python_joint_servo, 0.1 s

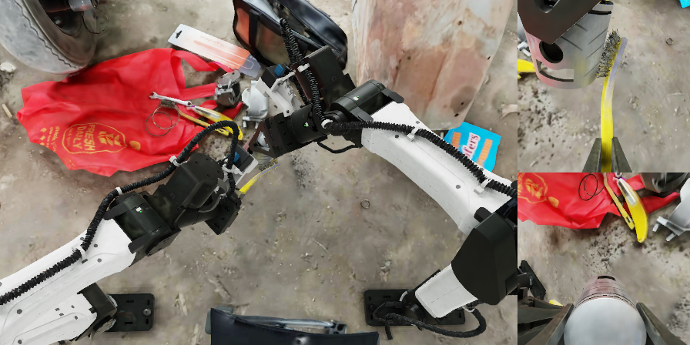R joints 34 103 82 -44 -29 11, 306 -8 145, 4 62 -79, 49 -70 -52, 57. L joints -48 73 41 -18 7 -6, 211 45 111, 34 -57 -75, -73 -66 17, 9. Camera 32 38 834, 29 -5 -96, -2 -100 4
right.servo_j([0.587, 1.793, 1.431, -0.769, -0.514, 0.200])
right.gripper.move(0.057)
left.servo_j([-0.836, 1.269, 0.719, -0.314, 0.130, -0.110])
left.gripper.move(0.009)

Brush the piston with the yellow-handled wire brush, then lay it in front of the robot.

right.servo_j([0.587, 1.794, 1.431, -0.768, -0.520, 0.198])
right.gripper.move(0.017)
left.servo_j([-0.936, 1.234, 0.756, -0.367, 0.030, -0.201])
left.gripper.move(0.000)
